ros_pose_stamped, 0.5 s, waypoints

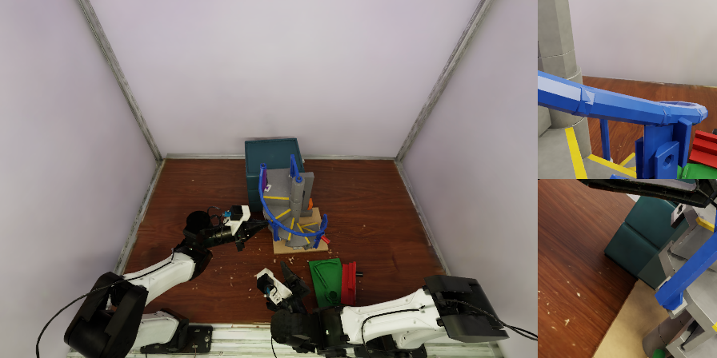R 147 15 169, 91 33 -23, 41 -76 51, 38. L 262 56 224, 27 -96 0, -96 -27 -2, 0. Camera -110 35 874, 64 1 -77, 2 -100 0
right_pose: {position: {x: 0.1467, y: 0.0152, z: 0.1692}, orientation: {x: 0.706, y: 0.343, z: 0.617, w: 0.063}}
right_gripper: {position: 0.0384}
left_pose: {position: {x: 0.2617, y: 0.0561, z: 0.2243}, orientation: {x: 0.560, y: -0.433, z: 0.569, w: 0.420}}
left_gripper: {position: 0.0000}

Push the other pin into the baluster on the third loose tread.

right_pose: {position: {x: 0.0941, y: 0.0171, z: 0.1698}, orientation: {x: 0.674, y: 0.587, z: 0.438, w: 0.090}}
